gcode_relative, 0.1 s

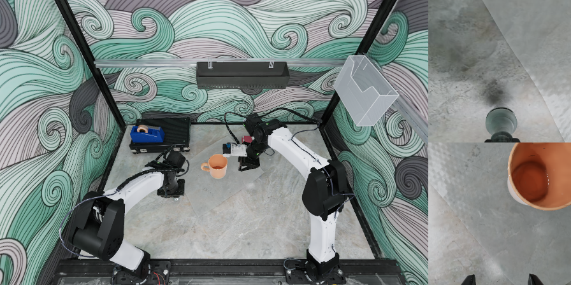R 360 -67 153, 3 37 -93, 100 -5 2, 37. L 275 210 70, 19 1 -98, 0 -100 -1, 15. Camera -128 36 876, 64 1 -76, 0 -100 -1

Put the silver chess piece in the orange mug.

T1 G91 G1 X-4.3 Y-24.4 Z4.3 A0.3 B0.3 C-5.3 S37.7
T2 G91 G1 X13.5 Y-14.9 Z17.0 A-0.2 B-0.9 C-3.0 S0.0
